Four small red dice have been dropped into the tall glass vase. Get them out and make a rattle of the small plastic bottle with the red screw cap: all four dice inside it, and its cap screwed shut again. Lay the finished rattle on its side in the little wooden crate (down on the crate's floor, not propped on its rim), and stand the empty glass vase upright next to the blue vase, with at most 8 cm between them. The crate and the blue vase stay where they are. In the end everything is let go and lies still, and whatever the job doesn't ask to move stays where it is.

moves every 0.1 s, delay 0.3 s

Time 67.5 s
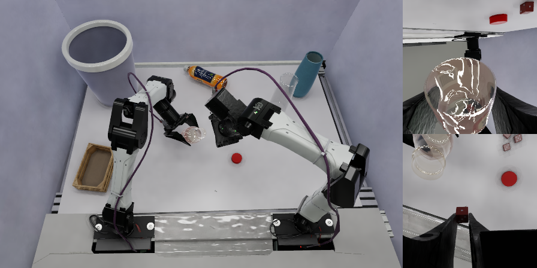C560 R513684351469587540592516536014 L495715366562561451565494575060

R477513513496497498490
R484516509496498499490
R490511504497498501490
R492504503499498502490
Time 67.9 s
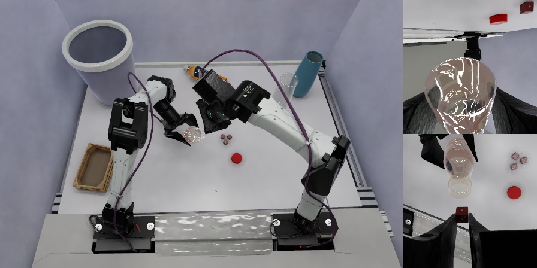C560 R503682358469587538591515540014 L495715366562561451565494575060

R491503502500498503490
R490505502500498503490
R491505502
R492505500
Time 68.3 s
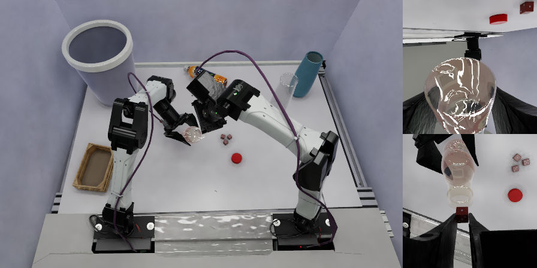C560 R503685359470588537591514540014 L495715366562561451565494575060

R493503500
R493503500
R494502499
R494502499
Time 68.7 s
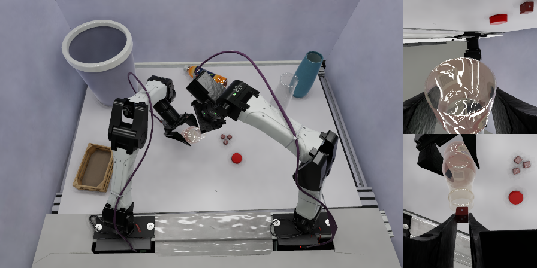C560 R502686360469588537590514540014 L495715366562561451565494575060

R494502499
R496502500
R497502500499500500504
R498502500
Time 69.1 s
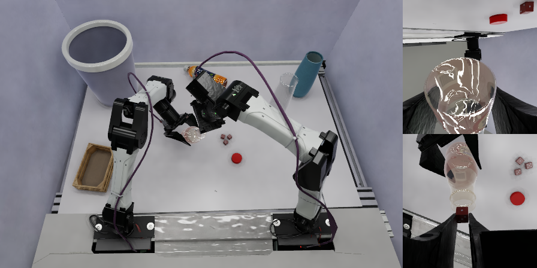C560 R501686360468587537590516541014 L495715366562561451565494575060

R499502500499500499490
hold
R500497499
R501496499
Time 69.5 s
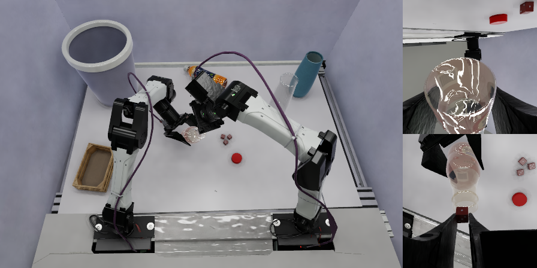C560 R500687360468588536590516541014 L495715366562561451565494575060

R501495499
R501495499
R501496499
R501497500
R501498499
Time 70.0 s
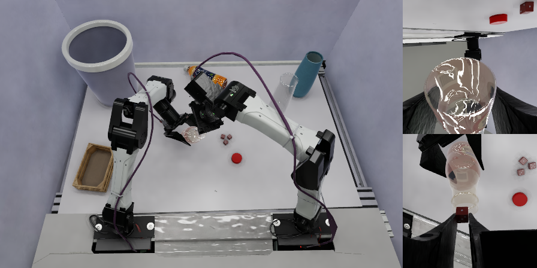C560 R500687360468588535590516541014 L495715366562561451565494575060

hold
R500499500500500500504
R500500500500500500490
R500500500500500500495
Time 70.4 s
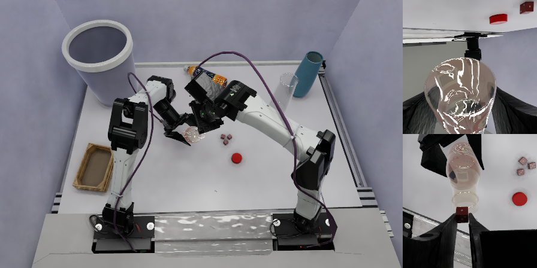C560 R500686360468588536590516541014 L495715366562561451565494575060

R500500500500500500495
R502501499503497503495
R504502499505494505490
R504502499505494505490
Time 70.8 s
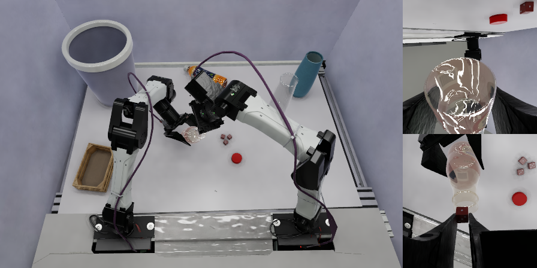C560 R500686359468588536590516541014 L495715366562561451565494575060

R502496501505496505490
R497490505506497506490
R498493504504498505490
R500496502503499503490
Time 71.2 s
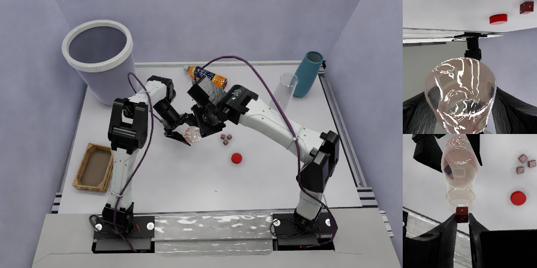C560 R502689358466587535588516545014 L495715366562561451565494575060

R501496501502499503504
R501496501502500502490
R500496501502500502495
R500498501501500501495
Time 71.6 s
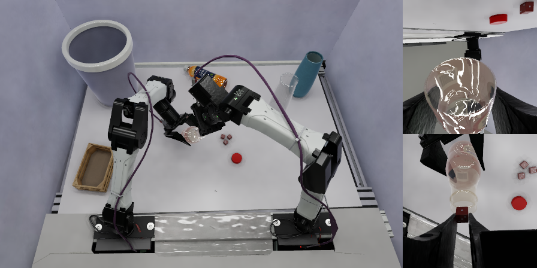C560 R501688359464586536587517546014 L495715366562561451565494575060

R500501501500500500495
R500502500
R500502500
R500502500
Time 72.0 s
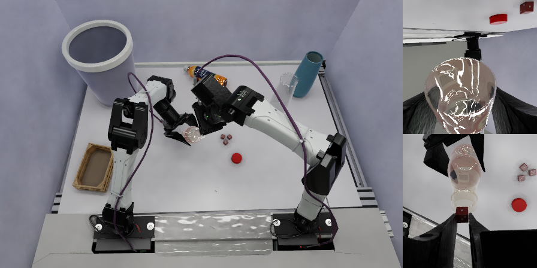C560 R501686359462584538587519547015 L495715366562561451565494575060

R500502500
R500502500
R500502500
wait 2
R500502500500500499522
R500502500500500499522
R505496497500500499518
R510489493
R524491493499502499500
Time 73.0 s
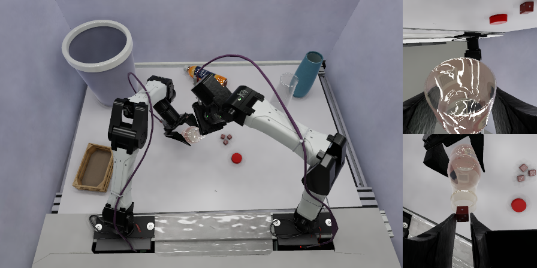C560 R501686359462584538587519547034 L495715366562561451565494575060

R536492494498503498500
R556504504495511496500
R569518514492519493500
R566538520488524489500
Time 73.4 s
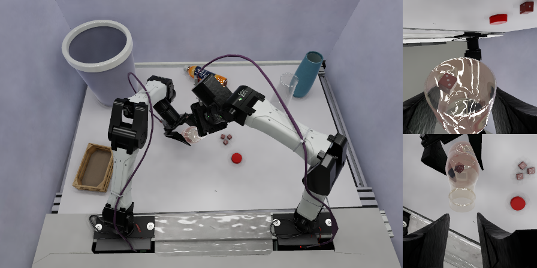C560 R505686359463585537587518545035 L495715366562561451565494575060

R557553521486527488500
R531568518486527488500
R513582518486527487500
R497588519488527488500
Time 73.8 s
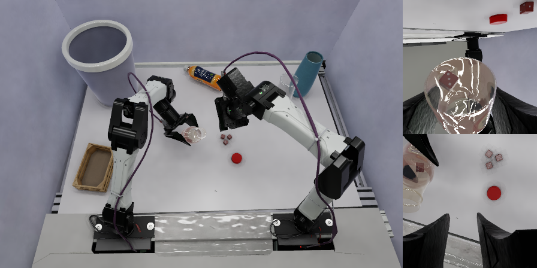C560 R525692366477590537596515525035 L495715366562561451565494575060

R491587522490527489500
R492567519495521492500
R494549517499516495500
R496524513503510498500
